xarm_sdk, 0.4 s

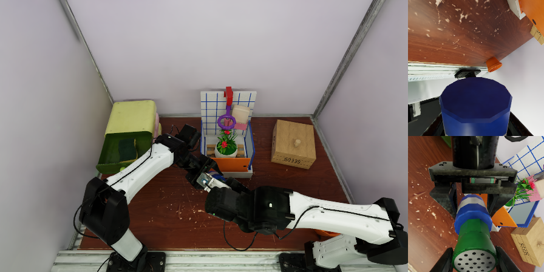R 169 6 266, 69 23 -69, 66 -59 46, 46. L 230 29 203, -21 -71 -68, 69 -60 41, 60. Camera -117 54 883, 63 2 -78, 1 -100 -1
right.set_servo_cartesian([169.2, 5.6, 266.4, 146.3, -34.0, 68.5])
right.set_gripper_position(439)
left.set_servo_cartesian([230.3, 29.5, 202.6, 148.9, 37.9, 28.8])
left.set_gripper_position(575)

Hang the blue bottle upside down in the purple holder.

right.set_servo_cartesian([167.4, 4.4, 269.1, 146.4, -34.2, 68.3])
right.set_gripper_position(649)
left.set_servo_cartesian([229.1, 29.1, 203.6, 148.7, 38.4, 28.5])
left.set_gripper_position(465)
